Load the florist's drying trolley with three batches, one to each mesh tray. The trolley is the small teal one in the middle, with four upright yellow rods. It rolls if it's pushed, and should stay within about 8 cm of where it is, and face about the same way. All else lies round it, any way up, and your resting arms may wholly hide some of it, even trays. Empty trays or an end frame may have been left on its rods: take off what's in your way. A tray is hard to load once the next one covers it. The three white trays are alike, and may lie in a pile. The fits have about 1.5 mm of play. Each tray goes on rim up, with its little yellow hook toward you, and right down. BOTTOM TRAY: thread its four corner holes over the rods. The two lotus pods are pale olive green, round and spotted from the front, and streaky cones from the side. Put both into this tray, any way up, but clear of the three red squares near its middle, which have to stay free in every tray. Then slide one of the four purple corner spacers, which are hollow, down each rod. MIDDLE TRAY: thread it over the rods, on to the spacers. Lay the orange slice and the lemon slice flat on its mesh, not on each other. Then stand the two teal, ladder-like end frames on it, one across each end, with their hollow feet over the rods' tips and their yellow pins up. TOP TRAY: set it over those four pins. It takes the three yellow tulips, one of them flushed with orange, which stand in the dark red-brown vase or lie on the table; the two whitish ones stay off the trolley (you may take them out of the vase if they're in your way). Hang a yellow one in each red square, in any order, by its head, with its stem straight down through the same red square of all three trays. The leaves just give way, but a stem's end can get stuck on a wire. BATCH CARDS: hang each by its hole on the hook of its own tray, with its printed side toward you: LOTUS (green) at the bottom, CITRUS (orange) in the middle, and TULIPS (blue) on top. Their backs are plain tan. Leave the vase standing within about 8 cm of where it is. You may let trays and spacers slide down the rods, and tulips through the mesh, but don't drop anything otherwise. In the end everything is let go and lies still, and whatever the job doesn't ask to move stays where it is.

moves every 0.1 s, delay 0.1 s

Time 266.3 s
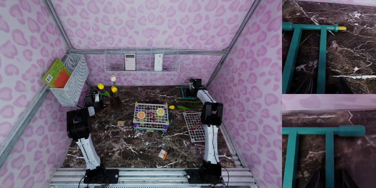C551 R609719434503579561600498496034 L408713405495565576600499507039

L495497510503500501500
L495498508
L496499505
L497499502
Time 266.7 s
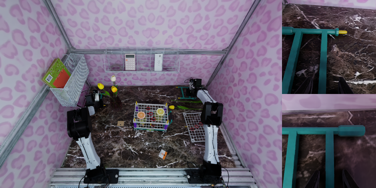C551 R609719434503579561600498496034 L408712408495563577600500507039

hold
hold
hold
hold
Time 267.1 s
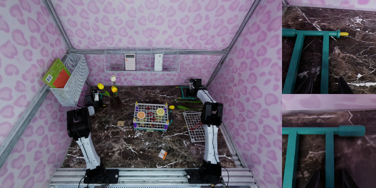C551 R609719434503579561600498496034 L407712408495563578600500507039

hold
R500499500500500500466
R500499500500500500466
R500499500500500500486
R500500500500500500490
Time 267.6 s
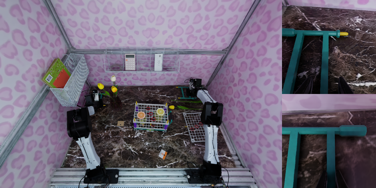C551 R609719434503579561600499496011 L407712408495563578600500507039

R500500500500500500490
R500500500500500500490
R500496499
R500493497498500500490
R500486496
R500479495
R501471499
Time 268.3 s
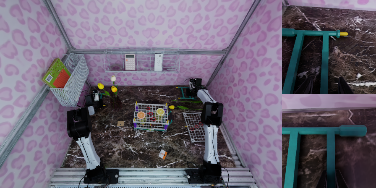C551 R609719433503581559600499496011 L407712408495563578600500507039

R501463504503500499490
R502464506505500499490
R502473505505500499490
R501483501
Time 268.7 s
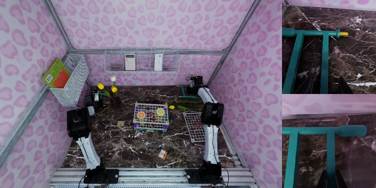C551 R609713433503581559600499496011 L407712408495563578600500507039

R501484501
R502483502503500499490
R502483502503500499490
R501484502
R502486502
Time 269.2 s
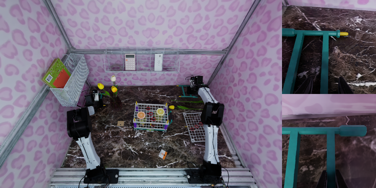C551 R609712433503581559600499497011 L407712408495563578600500507039

R501491502
R501498501
R501503500
R501504500
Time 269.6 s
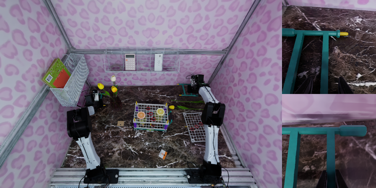C551 R609708434504579561600498497011 L407712408495563578600500507039

R501504500
R500504500
R500504500
R500504500
R500504500
R500504500
R500503500
R500503500
R500504500
R500503500
R500503500
R500503500
R500503500
R500492496501501503490
R500481491502503505490
R499463483504505508490
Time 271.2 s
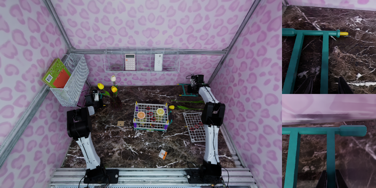C551 R609710433504580560600498496011 L407712408495563578600500507039

R498439480508506510490
R497420477512507512490
R498430487513505509490
R497439483511505510490
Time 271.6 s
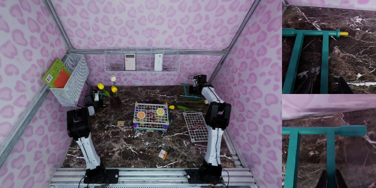C551 R608699425502579561599505491011 L407712408495563578600500507039

R495452475509505511490
R493458462506506513490
R493452456507506514490
R493443458510506514490
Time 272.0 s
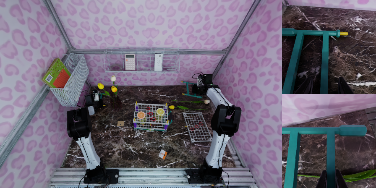C551 R607688415499576564598513486011 L407712408495563578600500507039

R492447461511506513490
R491457462509505512490
R491470468507504511490
R490477468506503512490
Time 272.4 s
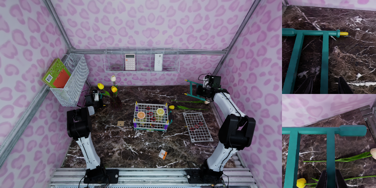C551 R605674401496571570595523481011 L407712408495563578600500507039

R491478466507504512490
R491479469507504511490
R485473472510504514490
R479471476513504517490
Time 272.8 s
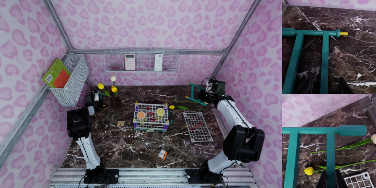C551 R603671389494568573592532478011 L407712408495563578600500507039

R469473483514503521490
R460473492515501524490
R452473500516499527490
R449474502515497528490
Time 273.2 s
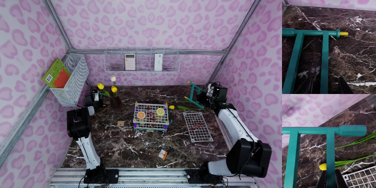C551 R595666382486559580584549478011 L407712408495563578600500507039

R463476502512498522490
R464472501511497522490
R461471498511496523490
R467475497509496519490
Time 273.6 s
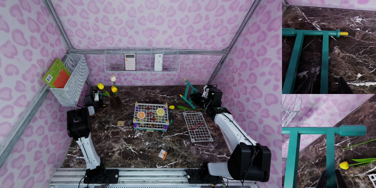C551 R584664382474548584572567484011 L407712408495563578600500507039

R463475493509494521490
R462474491509494523490
R468477491508494519490
R465474488507493521490
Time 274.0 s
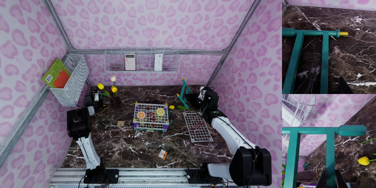C551 R573661380463538585559580490011 L407712408495563578600500507039

R465471487507492523490
R470475487507493519490
R467475483506491520490
R466474480506490522490
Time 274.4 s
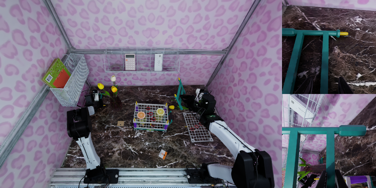C551 R564658376453528584544590495011 L407712408495563578600500507039

R472477483505491518490
R470475479504490519490
R469473476504489521490
R474477479504490517490
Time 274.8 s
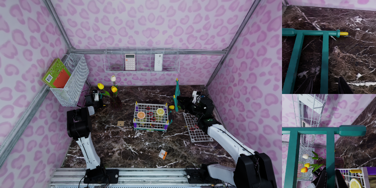C551 R555656371443518580528596498011 L407712408495563578600500507039

R473477475503489518490
R474477474503489519490
R478480476503490515490
R480482476503490514490
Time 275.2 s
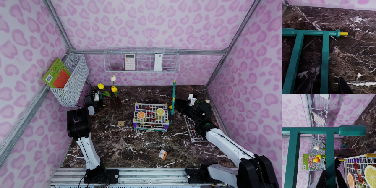C551 R547653364434509575513599499011 L407712408495563578600500507039

R484484479504491512490
R486488481504492510490
R489494486504493507490
R493497491504495505490
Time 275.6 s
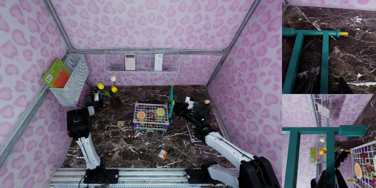C551 R543653359429503570503600500011 L407712408495563578600500507039

R494500493503496503490
R494500494503497502490
R494502496502497502490
R495504497501497501490
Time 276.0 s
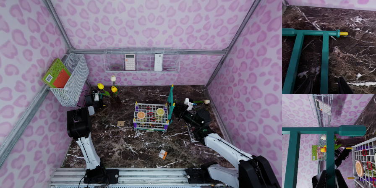C551 R542654357428500569501600501011 L407712408495563578600500507039

R496506499
R496506498499498501490
R497506498
R497504498
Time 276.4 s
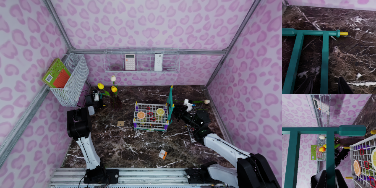C551 R542656357427501569501600500011 L407712408495563578600500507039

R496501499
R496499499
R497498499
R497497498
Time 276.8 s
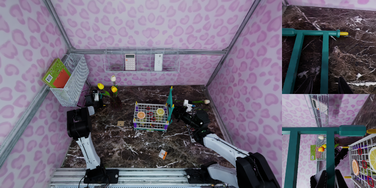C551 R542658357427501569501600499011 L407712408495563578600500507039

R497498498
R497499498
R497500499
hold
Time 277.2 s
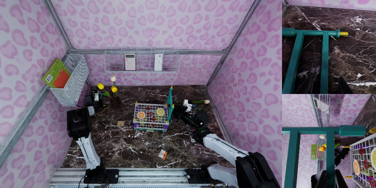C551 R541657357427500568500600500011 L407712408495563578600500507039

hold
hold
hold
R501502501500499499490
R501505502500498498490
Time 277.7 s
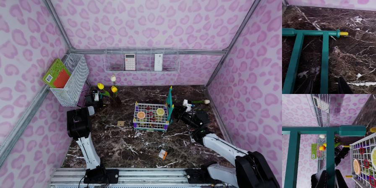C551 R541657357426499567500600500011 L407712408495563578600500507039

R501505502
R501503502
R502499502
R503498503
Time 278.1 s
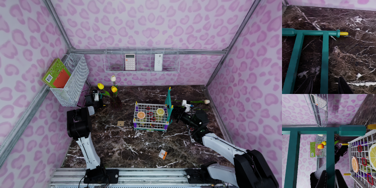C551 R540659356424501565500600499011 L407712408495563578600500507039

R503498503
R503498503
R502498502
R501498501
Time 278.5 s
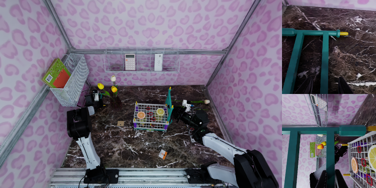C551 R541659357424501566501600500011 L407712408495563578600500507039

hold
hold
hold
hold
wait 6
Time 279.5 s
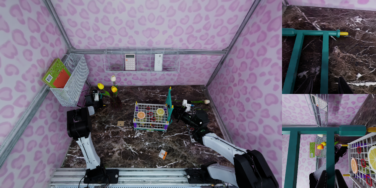C551 R541659357425501566501600500011 L407712408495563578600500507039

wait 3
R500502501
R500504501
R500507501
R500509501
R500509501
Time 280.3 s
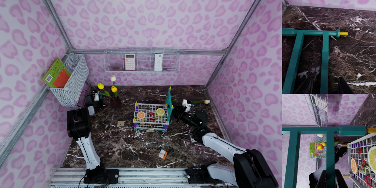C551 R541659357425501566501600500011 L407712408495563578600500507039

R501511500
R501513499500500501490
R501515498
R501515497
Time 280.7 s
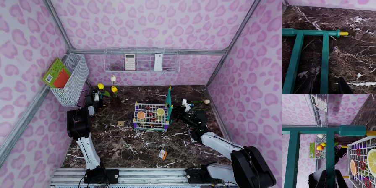C551 R541660358425500566501600502011 L407712408495563578600500507039

R501516497
R502520497497500500490
R502522496496500500490
R502525496495500499490
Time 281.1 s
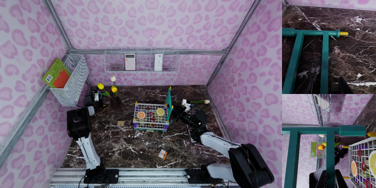C551 R541660358424496565499600505011 L407712408495563578600500507039

R501529496494500498490
R501529497493500498490
R501531497492500498490
R502533497492500497490
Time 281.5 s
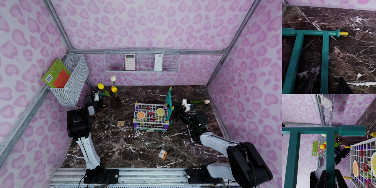C551 R541659358424493565498600508011 L407712408495563578600500507039

R502533497491501497490
R502533497490501497490
R502534497490501496490
R502534497489501496490
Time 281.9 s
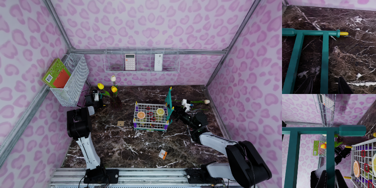C551 R540659358424492564497599510011 L407712408495563578600500507039

R502534497489501496490
R500500500500500500490
R500500500
hold
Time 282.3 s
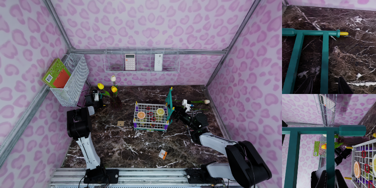C551 R541659358425490565496599511011 L407712408495563578600500507039

hold
R500497500
R500493500
R500497500496500498490
R500500499493500497490
R499502499492500497490
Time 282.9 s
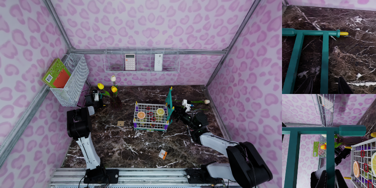C551 R541659358425493565497600508011 L407712408495563578600500507039

R499496498493500497490
R499490497495500497490
R499487497
R499481498
